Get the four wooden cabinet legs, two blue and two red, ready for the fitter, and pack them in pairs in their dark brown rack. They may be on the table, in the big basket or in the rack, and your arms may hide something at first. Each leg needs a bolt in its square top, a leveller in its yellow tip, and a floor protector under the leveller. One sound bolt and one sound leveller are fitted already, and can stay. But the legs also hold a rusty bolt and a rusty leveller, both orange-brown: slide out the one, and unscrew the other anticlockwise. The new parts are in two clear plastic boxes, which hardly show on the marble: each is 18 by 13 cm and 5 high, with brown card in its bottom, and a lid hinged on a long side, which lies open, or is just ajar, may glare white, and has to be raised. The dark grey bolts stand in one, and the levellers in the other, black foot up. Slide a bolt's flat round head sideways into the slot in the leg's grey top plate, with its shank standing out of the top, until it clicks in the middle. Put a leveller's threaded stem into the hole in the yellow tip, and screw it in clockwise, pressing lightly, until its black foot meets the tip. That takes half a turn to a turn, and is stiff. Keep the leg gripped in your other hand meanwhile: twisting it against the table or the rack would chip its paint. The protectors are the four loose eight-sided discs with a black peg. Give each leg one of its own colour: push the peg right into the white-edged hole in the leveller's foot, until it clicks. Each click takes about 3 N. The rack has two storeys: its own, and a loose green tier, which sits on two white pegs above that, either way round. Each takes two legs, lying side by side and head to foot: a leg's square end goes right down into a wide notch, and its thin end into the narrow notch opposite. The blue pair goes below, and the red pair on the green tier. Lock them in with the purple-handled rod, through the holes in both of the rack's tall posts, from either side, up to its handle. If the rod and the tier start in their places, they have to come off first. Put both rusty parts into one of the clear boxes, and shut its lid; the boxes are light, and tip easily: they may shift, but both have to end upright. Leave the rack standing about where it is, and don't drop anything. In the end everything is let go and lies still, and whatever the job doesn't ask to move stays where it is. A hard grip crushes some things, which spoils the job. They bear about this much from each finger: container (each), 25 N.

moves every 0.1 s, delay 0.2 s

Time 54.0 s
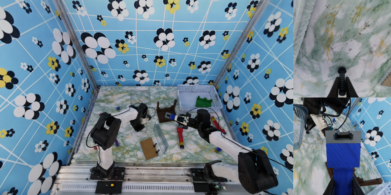C550 R547685359422535552528446579026 L484721352500600499558500419009

L501475500500500498492
L504461501503501495492
L507449502505501491492
L514434500508502486492
L520424499510503481492
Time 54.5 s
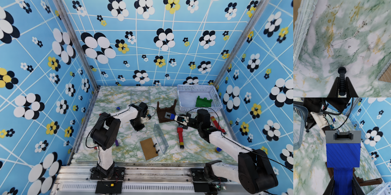C550 R547685359422535552528446579026 L485716352500600499558499419009

L526422496511505478492
L529423494510507477492
L533428493510509477492
L536431493510511476492
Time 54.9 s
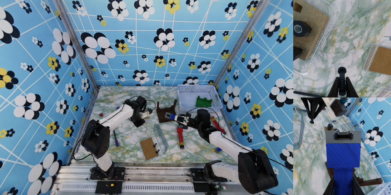C550 R547685359422535552528446579026 L490696353517598510557498418009

L538436492510512476492
L539438493511513476492
L540442494512513477492
L541444496513514477492
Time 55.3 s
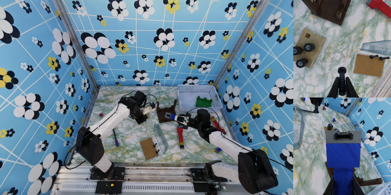C550 R547685359422535552528446579026 L499681352536592515550494414009

L544448499514515476492
L543451501515514476492
L535457501513512480492
L533463502513511481492
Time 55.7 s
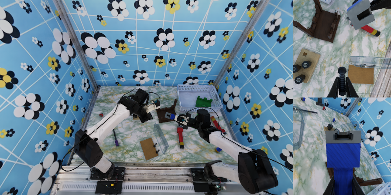C550 R547685359422535552528446579026 L510673351552584516540492409009

L530468502512511483492
L529472501512510484492
L523477500510509487492
L519483499508508489492
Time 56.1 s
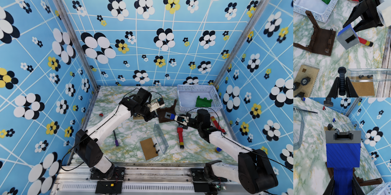C550 R547685359422535552528446579026 L518668352563576517533494406009

L517484500508507490492
L516487500507507490492
L516488500507507491492
L515488501507507492492
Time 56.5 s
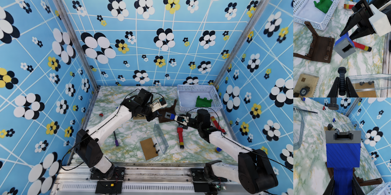C550 R547685359422535552528446579026 L521668352567572517530495405009

L515488501507506492492
L515491500506506492492
L512492500505506493492
L510490500504505494492
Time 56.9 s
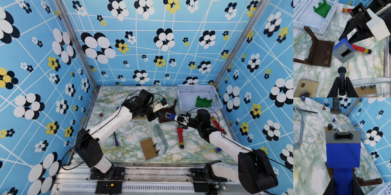C550 R547685359422535552528446579026 L523668352570569518527497404009

L509488500504505495492
L507487500504504495492
L507487499505504495492
L507486499505504495492
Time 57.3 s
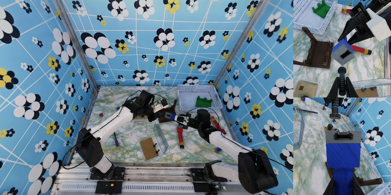C550 R547685359422535552528446579026 L524669352570569517527496404009

L506487499504504495492
L504489499503503496492
L502491499503502497492
L501493500
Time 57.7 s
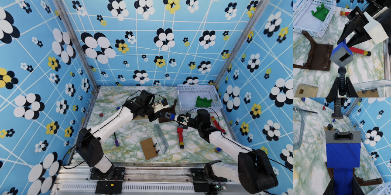C550 R547685359422535552528446579026 L526668352573567516523498403009

L500494500
L499495500
L498496499
L498496499
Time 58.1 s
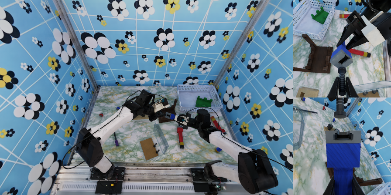C550 R547685359422535552528446579026 L526667352574565516522499403009

L499497500
hold
hold
hold
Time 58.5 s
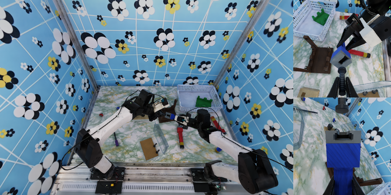C550 R547685359422535552528446579026 L526665352575564517522500403009

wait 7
L500502500
L500503500
L500503500
L503501498
L506500497
L513496492
L519494490499500500492
L516496493
L515501496
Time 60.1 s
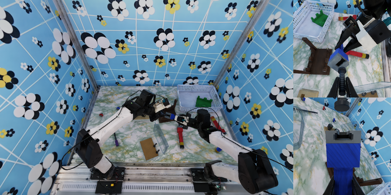C550 R547685359422535552528446579026 L529663350575564516520500402009

L513505498498497501492
L515505498498498501492
L512503500
L509503504
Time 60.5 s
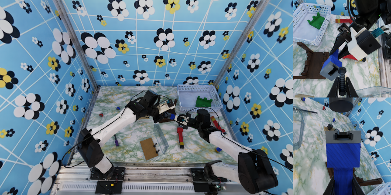C550 R547685359422535552528446579026 L534663347575565514519499402009

L506505506
L506505506
L504506507
L502507508
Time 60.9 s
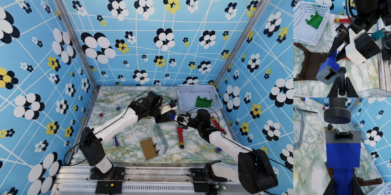C550 R547685359422535552528446579026 L535664347575565514520498402009

L500506508
L500507507
L499509506
L499509506
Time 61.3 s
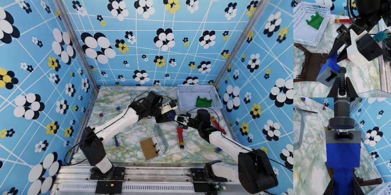C550 R547685359422535552528446579026 L536664348575564514520499402009

L499509505
L499510504
L500510503
L500510503
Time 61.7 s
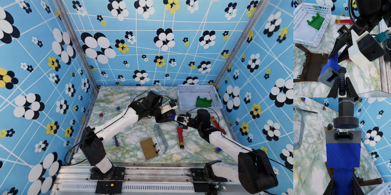C550 R547685359422535552528446579026 L536664348575564515520499402009

L500510503
L499509503
L499506502
L500502501
hold
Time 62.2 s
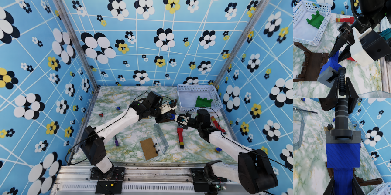C550 R547685359422535552528446579026 L536667349575565515521498402009

hold
hold
hold
L499500500
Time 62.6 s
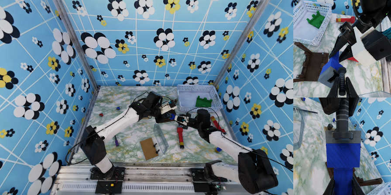C550 R547685359422535552528446579026 L536667349575564515521499402009

L499501501
L497502502
L495503504
L495503505500499500492
L496503505
L499503503
L501505503
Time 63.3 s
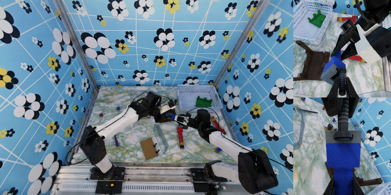C550 R547685359422535552528446579026 L534667351575565516521499402009

L501505503
L501506504
L499505505
L497506506
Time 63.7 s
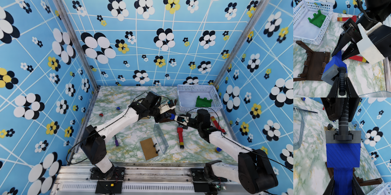C550 R547685359422536552528446579026 L535668351575564516521499402009

L496508507
L495509507500499501492
L496508506
L496508507
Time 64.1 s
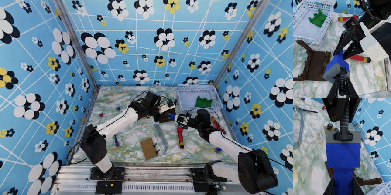C550 R547685359423536552528446579026 L533669353575564516521499402009

L496509508500498502492
L495510509500497503492
L495512511500497504492
R499499500 L493514513500496504492
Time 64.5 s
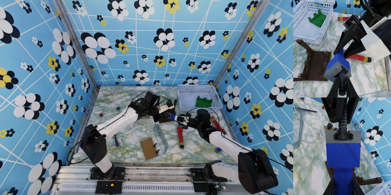C550 R547685359423536552529446579026 L533670353576564515520499402009

R499498500 L493515514499495504492
R498498500 L492515514499495505492
R498497499 L492516515500495505492
R497497499 L492516514500495505492
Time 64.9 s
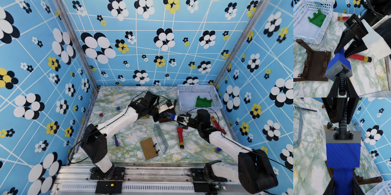C550 R548685359423537553529446579026 L533671354576564514520498402009

R497497499 L493516513500495505492
R497497499 L493517513500495505492
R497497499 L493517513500495505492
R497497499 L493517514500495505492
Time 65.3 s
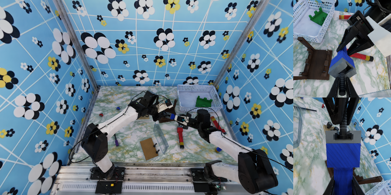C550 R548686359423537553529446579026 L532672355575564515521498402009

R498496499 L492517514500494505492
R497496499 L492517514501494505492
R498496499 L493516513501495505492
R498496499 L493513511501495505492
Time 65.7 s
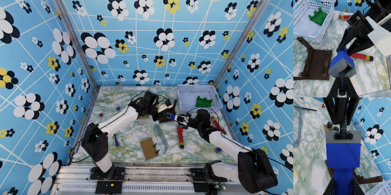C550 R548686359423537553529447579026 L532672355576564514521497402009

R498495499 L494511509501495505492
R498495499 L494510509501496504492
R498495499 L494507507501496504492
R498496499 L495505505501497503492
R498496499 L495504504501497503492
R498496499 L496502502501497502492
R498496499 L496500500501498502492
R498496499 L497499499
R499497499 L497499499
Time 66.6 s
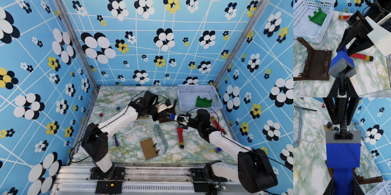C550 R548686359423536552529447579026 L532672355576564514520498402009

L498500499501498502492
L497500501
L497501501
L497501502501498502492
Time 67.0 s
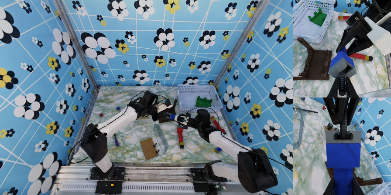C550 R547685359422536552528446579026 L532671355576563514520498402009

L498501501
L498502501501498502492
L498502502
L497502502
L497502502
L497502502
L497503502
L498503501
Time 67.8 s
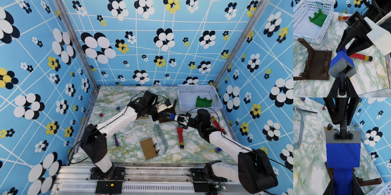C550 R547685359422535552528446579026 L532671354576563515520498402009

L499502500
L499502501
L499502501
L499502501
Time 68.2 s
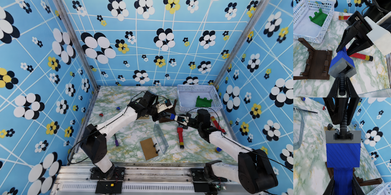C550 R547685359422535552528446579026 L532671354575564515521499402009

L499502501
L499501501500499500516
L499501501500499500516
L500501501500500500513
R505505505499503499490 L502495499
R505504505500503499490 L503495499
